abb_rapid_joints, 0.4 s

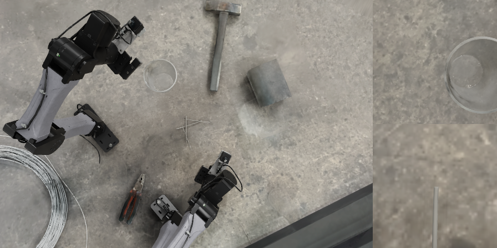R joints 6 63 34 -34 -9 -14, 247 -171 78, 42 22 -88, 39 -92 -4, 2. L joints 11 77 98 -84 5 10, 274 273 313, 45 1 -89, 0 -100 0, 92. Camera 241 -27 1134, 3 4 -100, 76 -65 0
T_ROB_R: MoveAbsJ [5.9,62.6,33.7,-33.7,-9.3,-14.2], vmax, fine, tool0;
T_ROB_R: g_MoveTo 2.1;
T_ROB_L: MoveAbsJ [11.3,76.8,98.5,-84.5,5.5,10.1], vmax, fine, tool0;
T_ROB_L: g_MoveTo 92.0;

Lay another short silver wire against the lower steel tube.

T_ROB_R: MoveAbsJ [2.0,55.5,29.7,-35.4,2.7,4.2], vmax, fine, tool0;
T_ROB_R: g_MoveTo 0.0;
